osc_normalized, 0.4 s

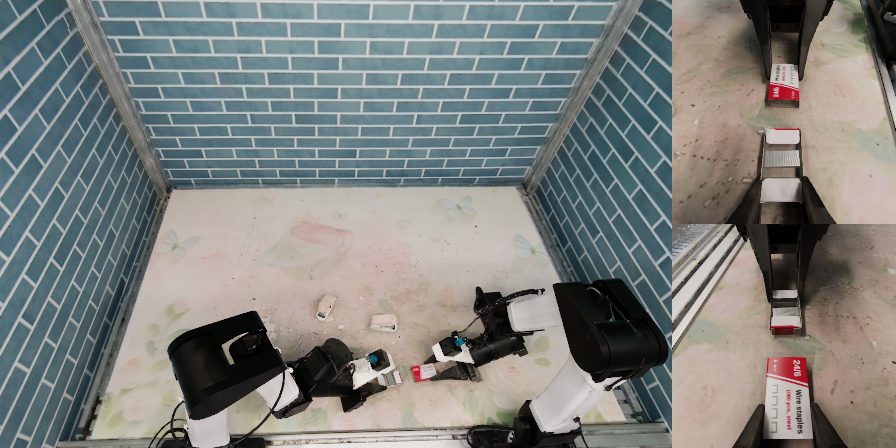R 159 -152 13, -16 83 -53, 98 19 0, 31. L 138 -30 13, 16 -83 -53, -98 -20 2, 28. Camera -142 87 880, 64 -3 -77, -3 -100 2

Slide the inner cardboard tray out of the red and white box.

[0.000, 0.000, 0.000, 0.000, 0.000, 0.000, 0.38, -0.014, 0.072, 0.000, 0.000, 0.000, 0.000, 0.46]
